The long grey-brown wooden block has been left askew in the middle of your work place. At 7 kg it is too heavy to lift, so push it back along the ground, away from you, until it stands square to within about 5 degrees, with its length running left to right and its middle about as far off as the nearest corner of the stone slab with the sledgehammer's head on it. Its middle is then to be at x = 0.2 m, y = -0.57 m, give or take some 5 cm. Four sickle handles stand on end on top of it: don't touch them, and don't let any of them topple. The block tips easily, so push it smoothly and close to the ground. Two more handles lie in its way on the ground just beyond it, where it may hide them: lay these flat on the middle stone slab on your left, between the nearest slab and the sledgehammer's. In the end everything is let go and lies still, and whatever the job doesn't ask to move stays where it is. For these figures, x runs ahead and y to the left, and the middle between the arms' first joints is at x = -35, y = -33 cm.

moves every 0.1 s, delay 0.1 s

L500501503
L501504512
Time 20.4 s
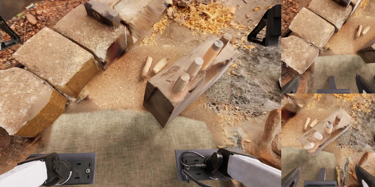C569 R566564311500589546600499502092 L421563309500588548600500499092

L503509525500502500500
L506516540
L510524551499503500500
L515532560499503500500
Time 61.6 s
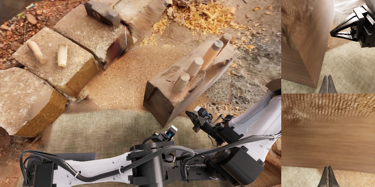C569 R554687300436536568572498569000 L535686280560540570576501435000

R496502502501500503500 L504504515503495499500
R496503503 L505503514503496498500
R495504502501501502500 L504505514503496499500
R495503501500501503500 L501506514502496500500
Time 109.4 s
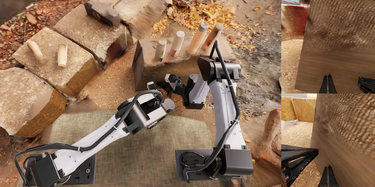C569 R519683339410519540540496592000 L508684339474517595596493527000

R503484548516512494500 L475482532504489497500
R502484550515512494500 L475482535504489496500
R501484551515513493500 L474481538504489496500
R500484552514514494500 L475480541504490495500
R499484553513515494500 L475479543504490495500
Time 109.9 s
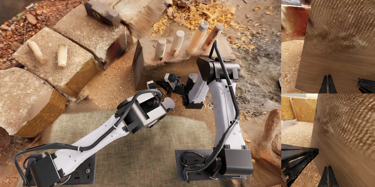C569 R519683341411519541541495591000 L507683340473516595596493528000

R498484554512515494500 L476479546504490495500
R498484554511515495500 L477478547504491494500
R500500500500500500500 L500500500500500500500
L500500500500500500500
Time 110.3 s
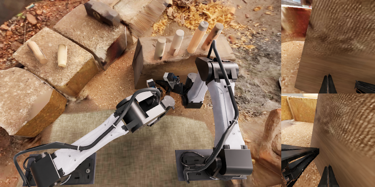C569 R518683342412520543542495590000 L507683342472516595595491529000

L495501499
L494502500
L494502500
R501510499497503499500 L486513494497499505500
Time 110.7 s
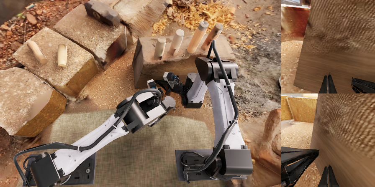C569 R518683342412520543543495590000 L508682341473516595595490529000

R503520499493506497500 L478525489493499510500
R504527498491508496500 L472533485491500513500
R504525499492507497500 L473531491492500512500
R504522499494507497500 L477527499494500509500
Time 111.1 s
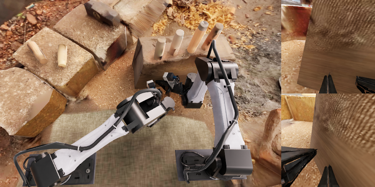C569 R518684342412521543543497590000 L507684340473517595596494529000

R503518505496507497500 L478521504496499507500
R503514510499507497500 L479515507497498505500
R503503522505508496500 L482503514500496501500
R502492534510509495500 L482492522502494498500
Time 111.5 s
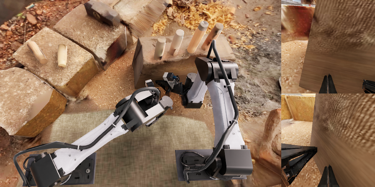C569 R518684342412522543543497590000 L505685342472517594596495529000

R501485542513510495500 L481485529504492495500
R500478550516511495500 L479478537506491493500
R499478552516512495500 L480477540506491493500
R498478553515513495500 L480476542506491493500
R499479552513513495500 L481478543505492494500
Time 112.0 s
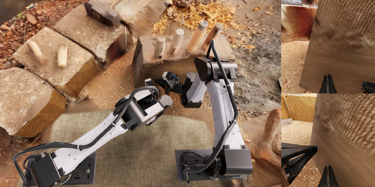C569 R517684344413522544544494589000 L504684343471516594595493530000

R500500500500500500500 L500500500500500500500
R500500500
L499500497
L498500497
R501508507497505499500 L491508502498499503500
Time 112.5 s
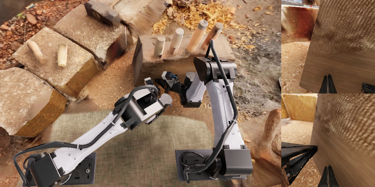C569 R517684344413522545545494589000 L504683344471516594595493531000

R503517512494509497500 L486515505495499507500
R503505523500510497500 L486502515498497503500
R502492535508510497500 L488489524502495498500
R501484543512511496500 L486481531504494495500
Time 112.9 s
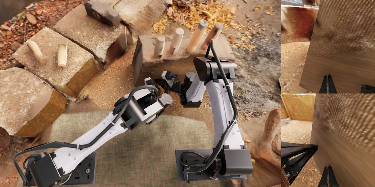C569 R517684344414523545545496589000 L504683344470516594595493531000

R500477551515512496500 L486474539505493493500
R499477553514513496500 L485475542505494493500
R499477554514514496500 L485476545504494493500
R499477554513514496500 L485479546503496493500
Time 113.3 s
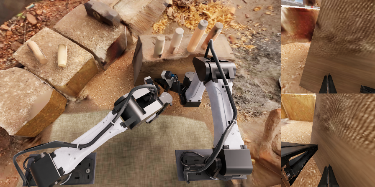C569 R516684345414523546547495588000 L504683346469516594594493532000

R500478554512515497500 L485482547503497494500
R501478553512515497500 L486483546502498494500
R500500500500500500500 L500500500500500500500
L500500500
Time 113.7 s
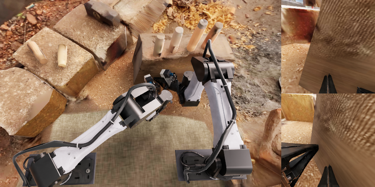C569 R515684347415523548548495587000 L504682348469516594594491533000

L498500501
L497501503
L497501502
R502507506497505499500 L490512505496501504500
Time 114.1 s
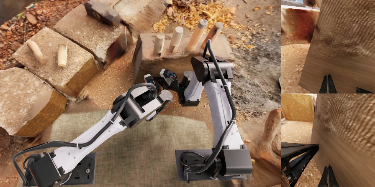C569 R515684347416523548548495587000 L504682348468515594594491533000

R504516511495509498500 L483524508493501507500
R504504523500510498500 L484511519496500503500
R503492535506511497500 L484498530499498499500
R503484543510512497500 L482491538501498496500
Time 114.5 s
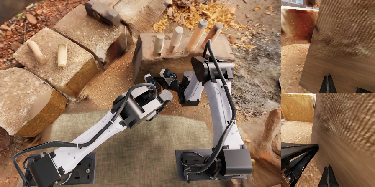C569 R515684347416523548549496587000 L504682348468515594594492533000

R502478550513513497500 L481485547502497493500
R502478552512514497500 L481486550502498493500
R502478552512515497500 L482487550501499493500
R504479549510514498500 L483489547501499494500
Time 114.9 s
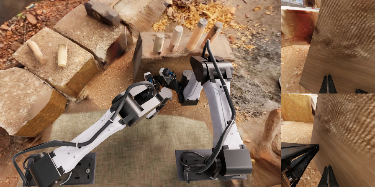C569 R514684350417523550550494586000 L503681351468516593594491534000

R505481546509514498500 L484491544501500495500
R505481546509514498500 L484491544501501494500
R505481545509514498500 L484493544501501494500
R506491533505512499500 L485502530499501498500
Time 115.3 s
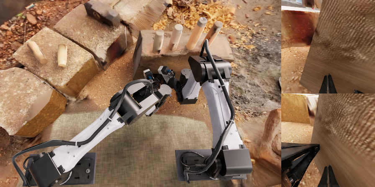C569 R514683352418523552552493585000 L503680354468516593594491534000

R508498523502510499500 L486509519498501500500
R508504516500508499500 L486515511497501502500
R508504516500508498500 L486514511497501502500
R508508511498508499500 L486519507496501503500
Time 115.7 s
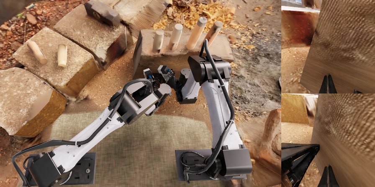C569 R514683353419523553553494584000 L503680354468516593594491534000

R507512507497507499500 L485523502495501505500
R507515504495507499500 L485525499494501506500
R507517501494506499500 L485528497494501506500
R507519499493506499500 L485530495494501507500
R506521497493506499500 L484531492493501508500
R506522495492505499500 L484533490493501508500
R506524492491505499500 L484535488492501509500
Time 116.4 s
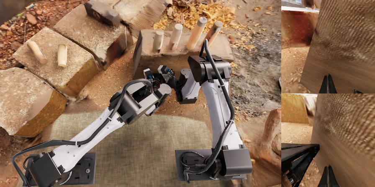C569 R514683353419524553554495584000 L503681354468516593594492534000

R505525491491505499500 L484534487492501509500
R505524491492504500500 L485530489493501508500
R505523491492504500500 L486527490494501507500
R505523491492504499500 L485527490494500507500
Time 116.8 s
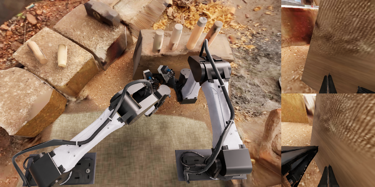C569 R514684353419525553554496584000 L502683354468517593594494533000

R505523491492504499500 L485527491494500507500
R505523491493504499500 L485527491494500507500
R505522491493504499500 L485527491494500507500
R505522491493504499500 L488522492495501506500
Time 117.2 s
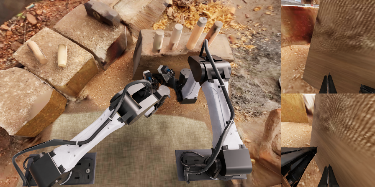C569 R514685353419526553555497584000 L501685353468518593594497533000

R504517492495503500500 L493512495497501504500
R501508495 L496504498
R498500497 L497502499
R497496499501497501500 L497501499
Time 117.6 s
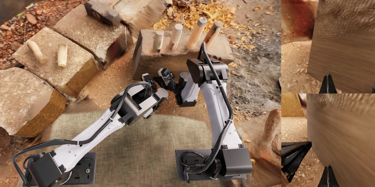C569 R516691351423531556559501580000 L500689351468520593595502532000

R497496499501497501500 L497501500
R497496499502497501500 L498500500
R498496500
R498497500
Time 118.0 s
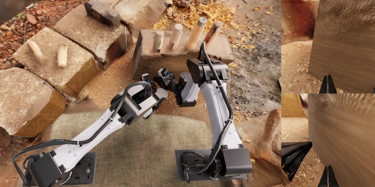C569 R515691351422530555558502581000 L499690351468520593595503532000

R499498500
hold
hold
hold
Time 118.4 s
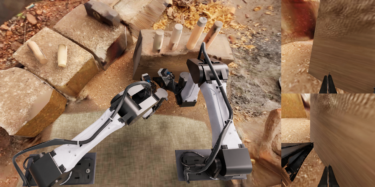C569 R515690350421529554557502582000 L499690351468520593595503532000

hold
R506492490498502496500 L498493489499501499500
R512485478495504493500 L496485477498503499500
R511484483496504494500 L501481483500503498500
R507483501501503496500 L516472500504502493500
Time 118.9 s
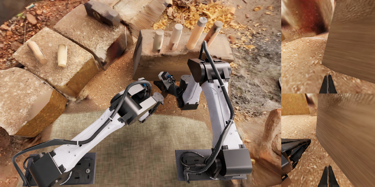C569 R516690344423535553558504582000 L492693345467523591594510532000

R504488509502503497500 L523471508505502492500
R504492505501502498500 L520475508505501493500
R503492505 L517479506504501494500
R503491505 L517480506504501495500
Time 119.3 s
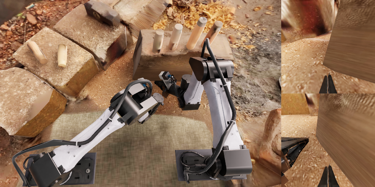C569 R517688344424536554558502581000 L493691344468523592595508531000

R502492505 L515482505503501495500
R502495504 L509488504502500497500
R501499501 L503495502
hold
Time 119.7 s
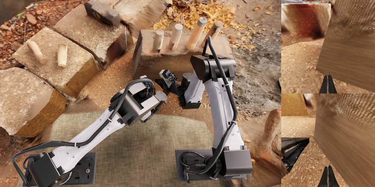C569 R518686345425536555559501580000 L497686346470522593595502530000

L499502499
hold
hold
hold
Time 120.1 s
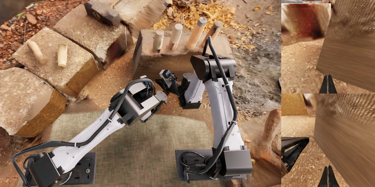C569 R518686345425536555560501580000 L497686346470522593595502531000

R507488487497502496540 L497489487499502500540
R514476473494504493540 L495476473498504500540
R518465472495505491532 L495465468498505498533
R518462476497505490511 L499458471499505496511
R512477487499503493505 L500471484500503496505
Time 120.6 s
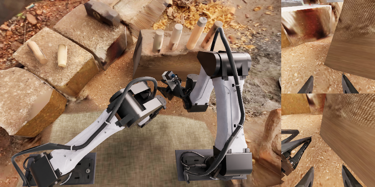C569 R522678336430546554563505578047 L495679337473525593596506527047

R507491496501501496500 L500486493501501496500
R503503499 L498499498
R501505497 L497502498
R500504497 L498501499
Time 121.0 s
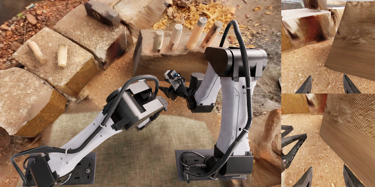C569 R524673334433548556564501576050 L495673334475525594597503525049

R500504497 L498502499
R500504497 L498502499
R500503497 L499502499
R500503497 L499502499
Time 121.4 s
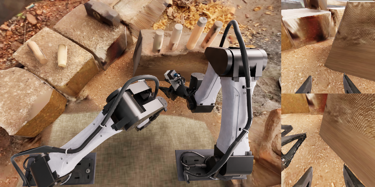C569 R524673334433548556564501577050 L495673334475525594597502525049

R500503498
R500503498
R500503498
R500503498
R500503498
R500503498
R500502499
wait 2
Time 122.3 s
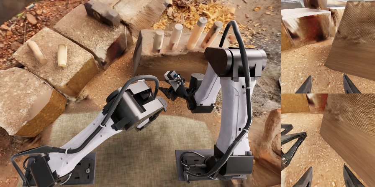C569 R524674334433549556564501577050 L495673334475525594597502525049

hold
hold
hold
hold
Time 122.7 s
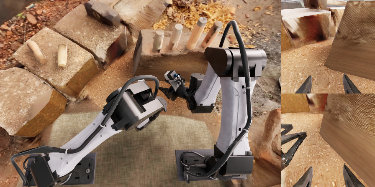C569 R524674334433549556564501577050 L495673334475525594597502525049

hold
hold
hold
hold
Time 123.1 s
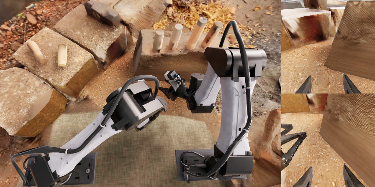C569 R524674334433549556564501577050 L495673334475525594597502525049

hold
hold
hold
hold
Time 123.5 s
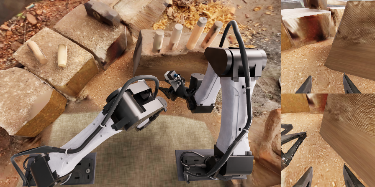C569 R524674334433549556564501577050 L495673334475525594597502525049

done
